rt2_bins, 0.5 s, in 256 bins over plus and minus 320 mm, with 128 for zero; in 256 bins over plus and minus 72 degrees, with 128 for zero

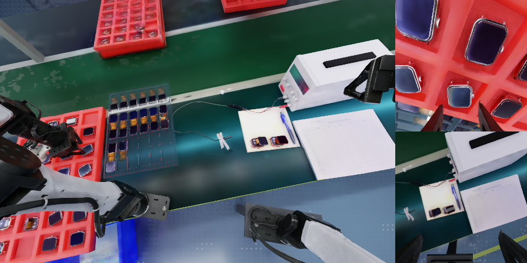R 272 -277 297, 47 -1 -88, -1 -100 1, 92. L 149 482 42, -1 -2 -100, 77 64 -2, 41. Camera 57 3 547, 37 12 -92, 15 -99 -7

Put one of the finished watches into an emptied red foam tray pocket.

0 128 128 128 128 128 128 0 128 127 125 128 128 128 143
